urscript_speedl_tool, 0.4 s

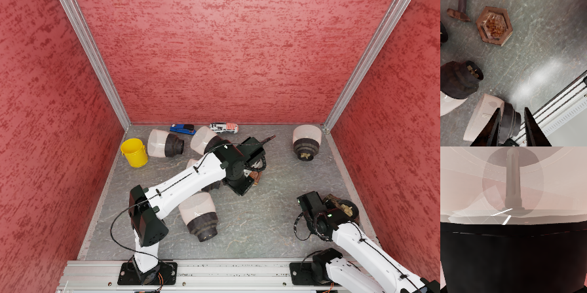R 466 737 297, 85 34 40, -43 4 90, 77. L 73 671 355, 18 97 18, 72 -1 -69, 31. Camera 882, 1 78 62, 100 -1 0

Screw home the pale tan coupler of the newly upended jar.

speedl(in_tool([0.008, -0.012, 0.015, 0.11, 0.00, 0.03]), a=5) # right
rq_move(98) # right
speedl(in_tool([0.000, 0.000, 0.000, -0.01, 0.00, -1.08]), a=5) # left
rq_move(170) # left
